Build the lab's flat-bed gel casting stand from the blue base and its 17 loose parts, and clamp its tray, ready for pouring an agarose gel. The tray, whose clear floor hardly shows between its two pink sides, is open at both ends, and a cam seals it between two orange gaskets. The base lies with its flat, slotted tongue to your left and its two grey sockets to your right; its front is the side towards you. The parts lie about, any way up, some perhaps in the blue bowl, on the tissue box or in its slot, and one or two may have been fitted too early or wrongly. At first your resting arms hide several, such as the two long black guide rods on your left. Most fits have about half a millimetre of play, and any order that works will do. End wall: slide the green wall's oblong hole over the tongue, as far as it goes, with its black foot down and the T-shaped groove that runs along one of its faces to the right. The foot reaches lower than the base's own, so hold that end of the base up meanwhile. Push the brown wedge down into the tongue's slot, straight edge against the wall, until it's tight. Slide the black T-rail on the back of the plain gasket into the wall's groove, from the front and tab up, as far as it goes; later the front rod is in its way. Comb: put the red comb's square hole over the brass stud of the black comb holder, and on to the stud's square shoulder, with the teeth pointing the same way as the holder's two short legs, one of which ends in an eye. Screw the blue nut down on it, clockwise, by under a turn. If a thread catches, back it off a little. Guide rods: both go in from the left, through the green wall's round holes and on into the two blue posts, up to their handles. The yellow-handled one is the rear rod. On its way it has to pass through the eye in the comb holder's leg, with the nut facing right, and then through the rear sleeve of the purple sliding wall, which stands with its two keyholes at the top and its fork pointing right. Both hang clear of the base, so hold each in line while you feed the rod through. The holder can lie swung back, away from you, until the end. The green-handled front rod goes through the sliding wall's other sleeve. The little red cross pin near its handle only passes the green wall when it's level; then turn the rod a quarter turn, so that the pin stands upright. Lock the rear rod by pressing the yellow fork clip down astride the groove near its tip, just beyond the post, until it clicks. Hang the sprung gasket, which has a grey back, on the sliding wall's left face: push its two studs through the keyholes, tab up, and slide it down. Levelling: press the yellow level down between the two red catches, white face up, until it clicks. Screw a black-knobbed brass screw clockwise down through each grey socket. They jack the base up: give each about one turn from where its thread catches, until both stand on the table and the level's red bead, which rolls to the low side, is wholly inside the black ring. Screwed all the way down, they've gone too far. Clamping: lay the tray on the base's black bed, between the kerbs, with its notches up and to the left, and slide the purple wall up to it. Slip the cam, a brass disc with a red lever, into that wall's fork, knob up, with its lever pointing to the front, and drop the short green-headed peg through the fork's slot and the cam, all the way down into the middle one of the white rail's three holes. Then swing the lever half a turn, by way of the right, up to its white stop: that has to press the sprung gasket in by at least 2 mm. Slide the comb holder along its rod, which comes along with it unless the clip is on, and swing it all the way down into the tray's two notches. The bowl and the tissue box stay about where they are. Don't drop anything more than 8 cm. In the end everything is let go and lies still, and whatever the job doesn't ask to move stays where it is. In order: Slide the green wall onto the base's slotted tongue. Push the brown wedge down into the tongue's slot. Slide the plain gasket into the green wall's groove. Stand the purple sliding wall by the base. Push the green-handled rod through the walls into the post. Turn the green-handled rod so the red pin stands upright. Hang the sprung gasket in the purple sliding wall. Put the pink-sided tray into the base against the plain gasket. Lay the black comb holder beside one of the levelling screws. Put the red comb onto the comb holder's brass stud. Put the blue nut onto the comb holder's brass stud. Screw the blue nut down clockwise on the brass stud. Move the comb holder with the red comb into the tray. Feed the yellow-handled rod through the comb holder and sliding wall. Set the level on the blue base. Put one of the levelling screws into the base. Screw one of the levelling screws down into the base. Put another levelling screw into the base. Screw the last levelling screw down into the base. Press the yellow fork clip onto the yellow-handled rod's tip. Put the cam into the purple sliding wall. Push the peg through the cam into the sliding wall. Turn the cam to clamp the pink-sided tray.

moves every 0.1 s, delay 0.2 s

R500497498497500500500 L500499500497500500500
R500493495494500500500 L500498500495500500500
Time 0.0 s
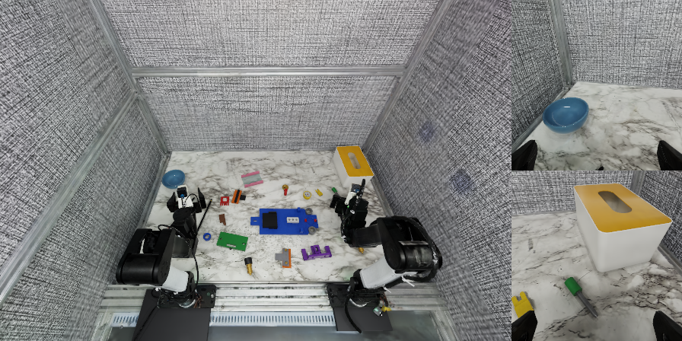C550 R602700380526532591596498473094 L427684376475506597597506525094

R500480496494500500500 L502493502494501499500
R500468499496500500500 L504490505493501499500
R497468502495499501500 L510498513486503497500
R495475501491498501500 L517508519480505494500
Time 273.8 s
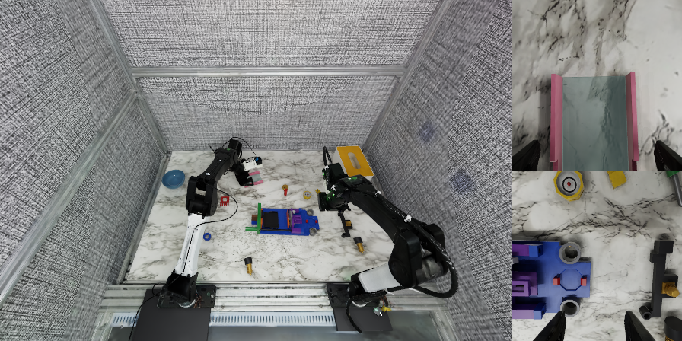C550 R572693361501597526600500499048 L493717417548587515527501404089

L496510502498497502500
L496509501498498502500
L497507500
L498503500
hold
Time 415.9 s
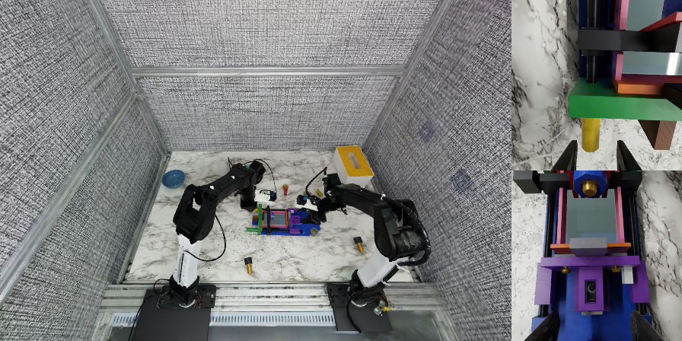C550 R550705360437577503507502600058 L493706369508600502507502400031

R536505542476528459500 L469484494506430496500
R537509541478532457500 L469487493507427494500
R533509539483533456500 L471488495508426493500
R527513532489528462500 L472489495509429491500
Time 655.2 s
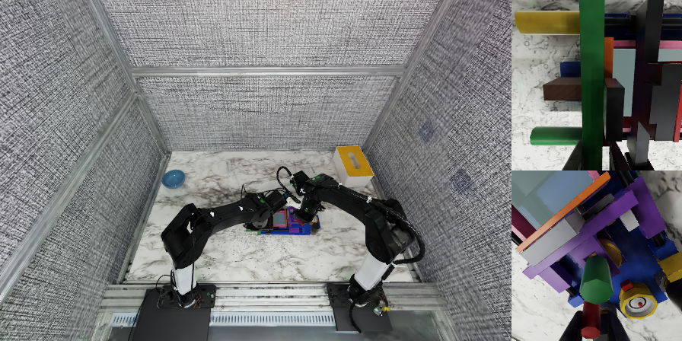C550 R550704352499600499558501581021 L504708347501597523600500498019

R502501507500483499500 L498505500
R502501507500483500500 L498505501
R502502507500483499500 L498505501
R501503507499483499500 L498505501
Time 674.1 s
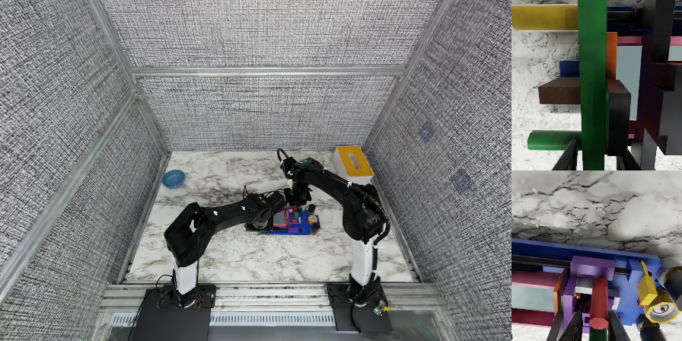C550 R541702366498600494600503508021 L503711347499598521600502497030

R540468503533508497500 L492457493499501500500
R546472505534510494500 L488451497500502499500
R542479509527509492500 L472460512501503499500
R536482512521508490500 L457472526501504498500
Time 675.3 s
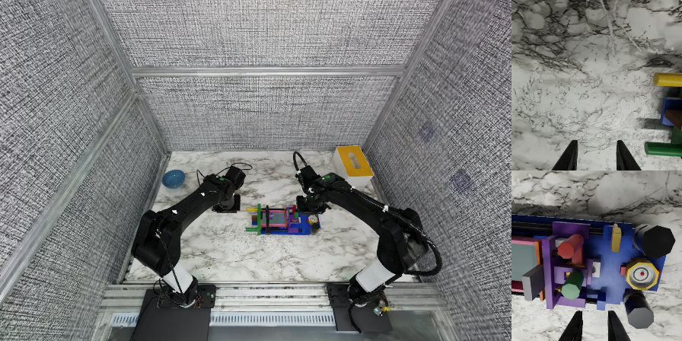C550 R549695357491598517600508503021 L471696360496597523600503501030

R519497511507504490500 L506493500501501496500
R515499508505503491500 L506494500501501496500
R511500506503502493500 L506494500501501496500
R508499504502502495500 L506494500501501497500
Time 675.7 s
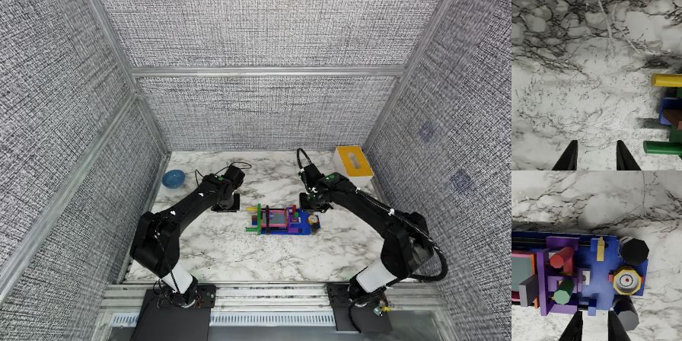C550 R553693359497597523600503501021 L471695360497597524600503501030

R505500503501501497500 L505495501501501497500
R502500501 L503496501
L502498500
hold
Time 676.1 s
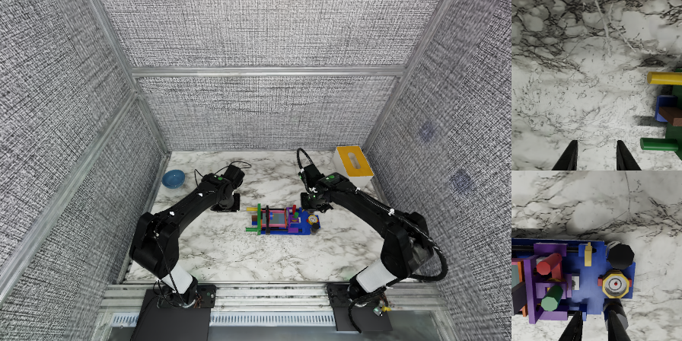C550 R555692361501597526600499499021 L472694360499597524600501500030

hold
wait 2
L505494500499509501500
L511489498497519501500
L522488500496534500500
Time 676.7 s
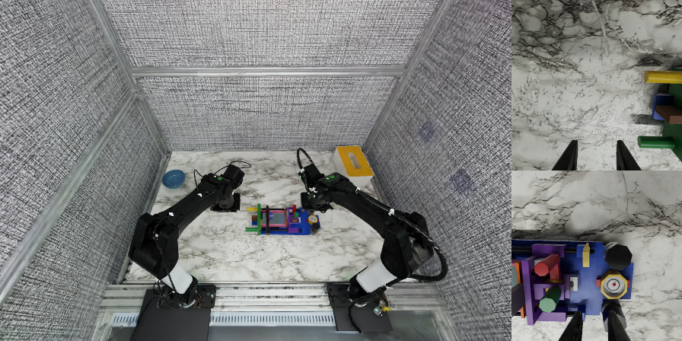C550 R555692361501597526600499499021 L472693360500597524600500499030

L530494499495546500500
L538504498495557501540
L542511498496564500540
L544514499499566499540
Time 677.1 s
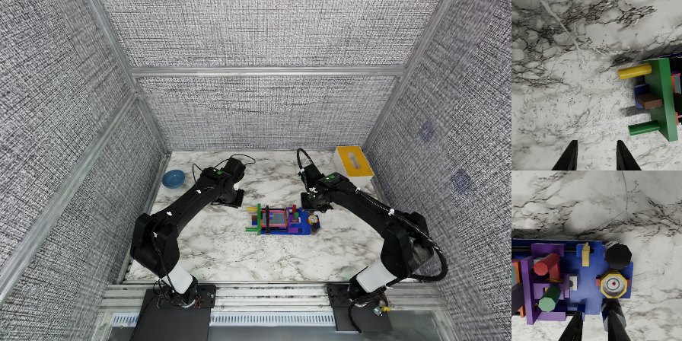C550 R555692360502597526600498499021 L480686362511597523593499463049

L545514500501566497525
L545517500503561495515
L545519501505557494500
L538523501504543494500
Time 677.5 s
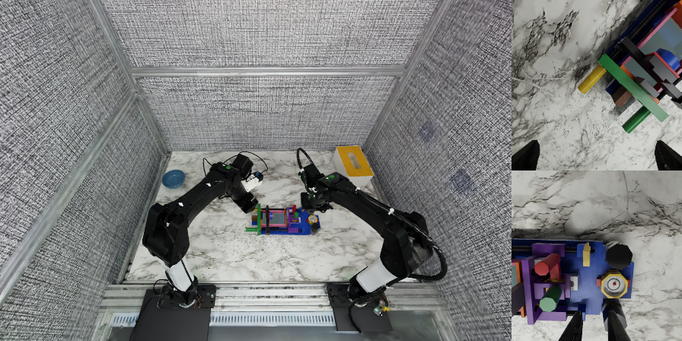C550 R555692361501597525600499499021 L492688363524596513554498416093

L533525503504532495500
L525527503502517496500
L519529503500506497500
L513530499498502499500
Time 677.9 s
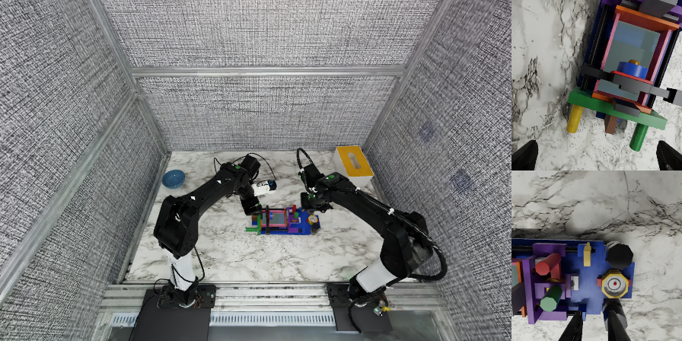C550 R555692360501597525600499499021 L500694364531595507522500402093

L508532494495501501500
L505528494494500501500
L504522494495500501500
L503518495495500500500
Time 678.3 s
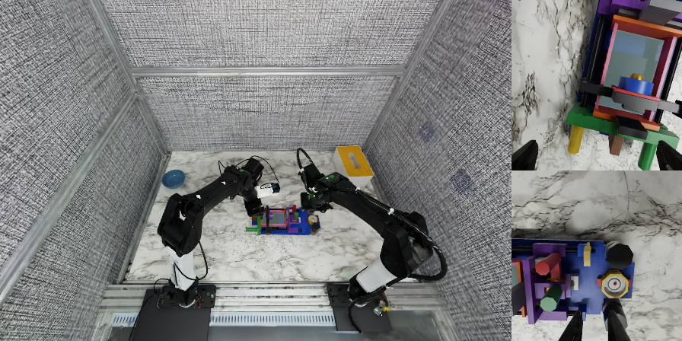C550 R555692360501597525600499499021 L503698365532595508520501402093

L502517494495500500500
L502518493495500501500
L502518493495500501500
L502515494495499501500
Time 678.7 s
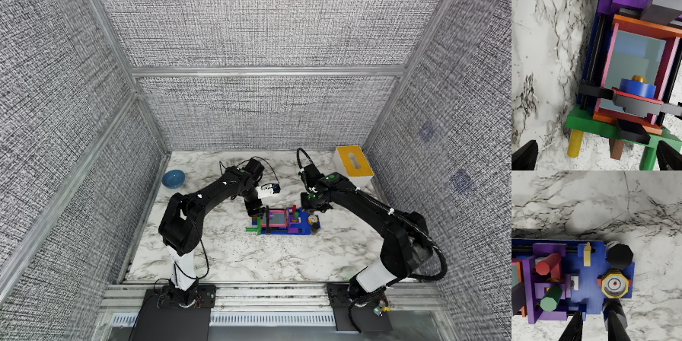C550 R555692360501597525600499499021 L503698365532594508520501402093

L502509496497499500500
L502503498
hold
hold
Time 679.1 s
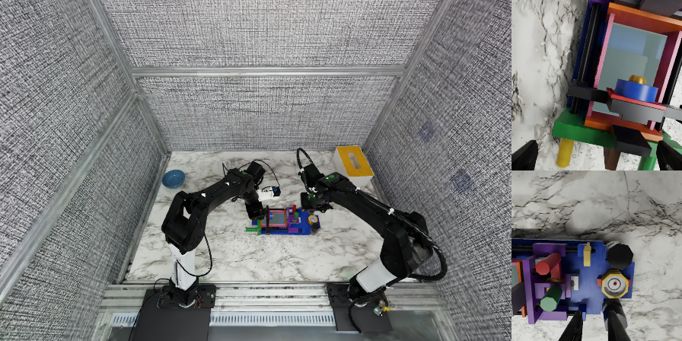C550 R555692360501597525600499499021 L503703363531595504520497402093

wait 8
L501501502
L503504503
L503507503
L504509503501500500500
L504512503
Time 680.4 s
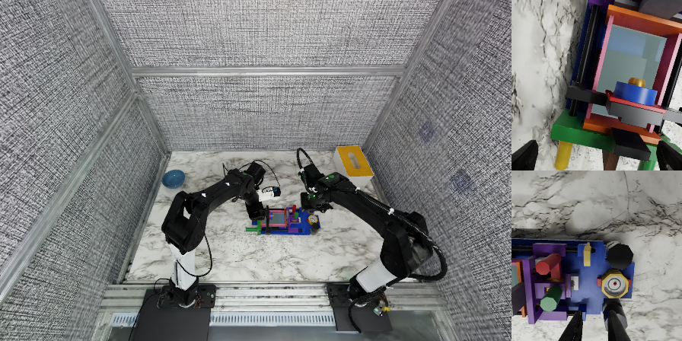C550 R555692360501597525600499499021 L504703364532595504520498402093

L503514502
L502514502
L501513501499500502500
L501511501
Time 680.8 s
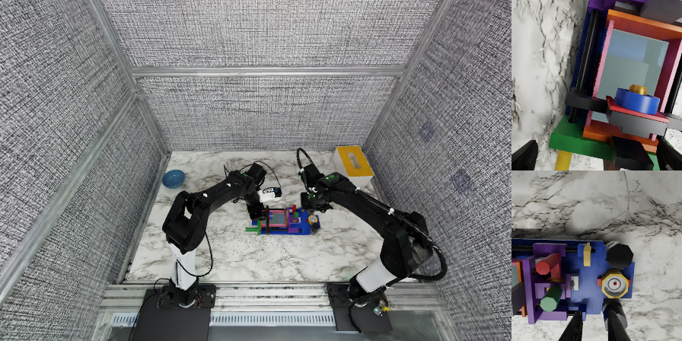C550 R555692360501597525600499499021 L505705364532595505520498402093

L500508502
L500507502
L499506503
L499506503
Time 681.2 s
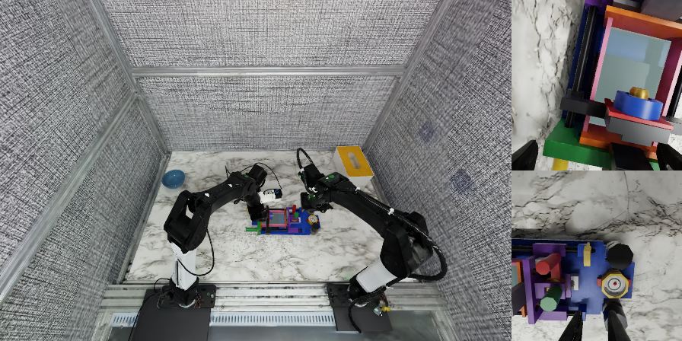C550 R555692360501597525600499499021 L506706363532595504520498402093

L499505502
L499502502
L500499502
L500499502
L500499502
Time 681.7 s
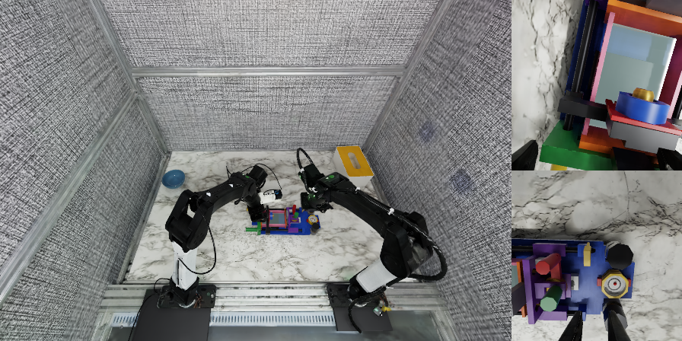C550 R555692360501597525600499499021 L505708363531595504520497402093

hold
hold
hold
hold
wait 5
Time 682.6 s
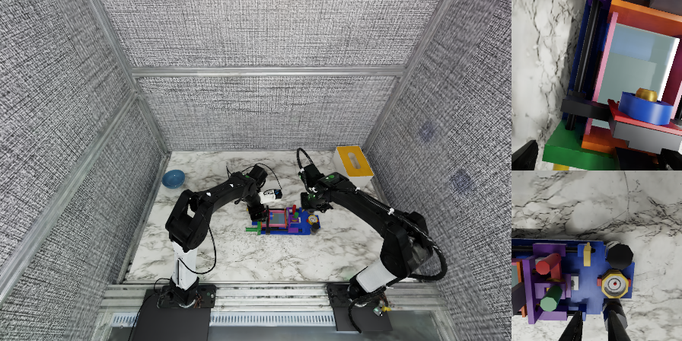C550 R555692360501597525600499499021 L505707364530595504520498402093

L500499501500500500492
L499499503500499500492
L499500502500499500492
L498501501
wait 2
